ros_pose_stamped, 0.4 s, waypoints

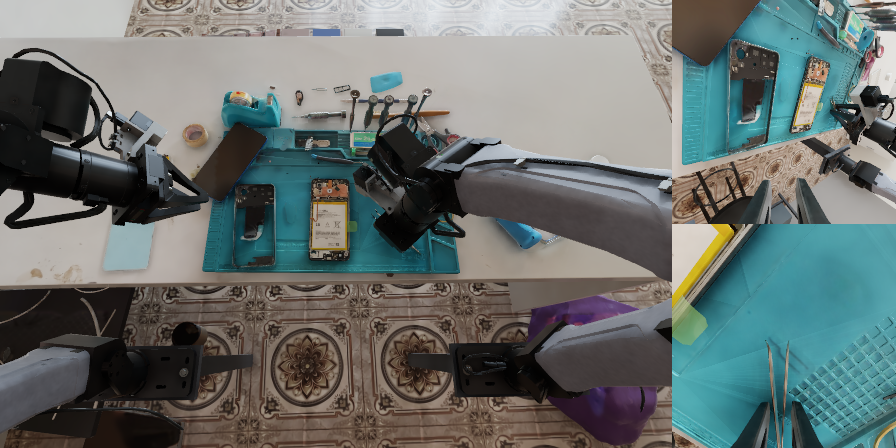R 233 -127 14, 8 8 -99, 69 -72 0, 18. L 235 187 146, 13 -63 -77, 22 -74 64, 20. Camera 29 -11 585, 36 -1 -93, -1 -100 1
right_pose: {position: {x: 0.2332, y: -0.1272, z: 0.0138}, orientation: {x: -0.926, y: -0.374, z: -0.053, w: 0.020}}
right_gripper: {position: 0.0178}
left_pose: {position: {x: 0.2354, y: 0.1868, z: 0.1462}, orientation: {x: 0.931, y: 0.125, z: 0.025, w: 0.341}}
left_gripper: {position: 0.0196}

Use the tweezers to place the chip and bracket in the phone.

right_pose: {position: {x: 0.2336, y: -0.1270, z: 0.0477}, orientation: {x: -0.925, y: -0.374, z: -0.056, w: 0.019}}
right_gripper: {position: 0.0259}
left_gripper: {position: 0.0198}
